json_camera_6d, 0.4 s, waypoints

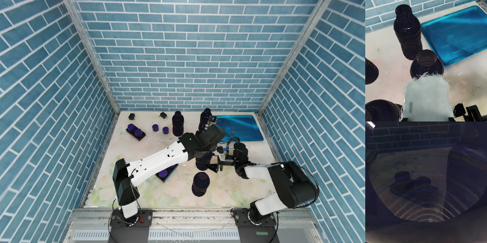R 127 207 818, -98 0 20, 14 -74 66, 74. L 123 71 726, 27 -16 95, 93 30 -22, 34. Camera 882, 2 -65 -76
{"right": {"position": [0.127, 0.207, 0.818], "rotation": [-0.150, -0.675, -0.723, 0.140, -0.738, 0.660], "gripper": 0.074}, "left": {"position": [0.123, 0.071, 0.726], "rotation": [0.246, -0.943, -0.226, 0.930, 0.295, -0.220], "gripper": 0.034}}

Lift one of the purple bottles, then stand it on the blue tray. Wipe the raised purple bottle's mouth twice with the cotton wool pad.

{"right": {"position": [0.127, 0.205, 0.816], "rotation": [-0.144, -0.669, -0.729, 0.138, -0.743, 0.655], "gripper": 0.035}, "left": {"position": [0.117, 0.099, 0.703], "rotation": [0.251, -0.943, -0.218, 0.927, 0.299, -0.227], "gripper": 0.000}}
